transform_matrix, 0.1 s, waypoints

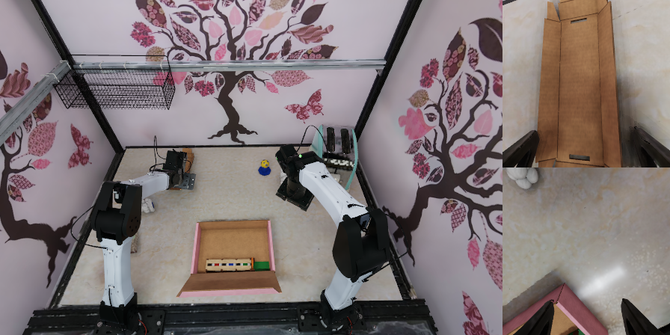R 323 -219 152, 15 -9 -98, -58 -82 -1, 65. L 538 235 23, 61 12 -79, -11 -97 -22, 93. Camera -143 -54 879, 65 -2 -76, -3 -100 0
right matrix: 0.801 -0.578 0.154 0.323 -0.571 -0.816 -0.094 -0.219 0.180 -0.012 -0.984 0.152; gripper: 0.065
left matrix: 0.789 -0.108 0.605 0.538 -0.221 -0.968 0.115 0.235 0.574 -0.225 -0.787 0.023; gripper: 0.093

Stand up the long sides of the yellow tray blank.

right matrix: 0.800 -0.582 0.147 0.323 -0.574 -0.813 -0.097 -0.220 0.176 -0.007 -0.984 0.152; gripper: 0.066
left matrix: 0.779 -0.097 0.620 0.541 -0.216 -0.969 0.120 0.236 0.589 -0.227 -0.776 0.024
